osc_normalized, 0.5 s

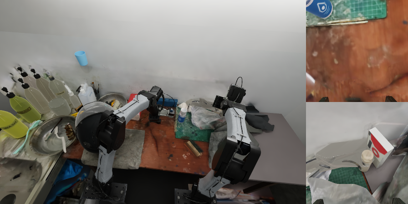R 459 -393 249, 73 -27 -63, -35 -94 0, 72. L 390 -22 138, 15 -37 -92, -98 9 -19, 62. Camera -119 0 837, 68 3 -73, 8 -100 3

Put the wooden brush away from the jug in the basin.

[-0.004, -0.001, 0.001, 0.000, 0.000, 0.000, -0.57, -0.181, -0.389, -0.058, -0.076, 0.043, -0.435, -0.36]
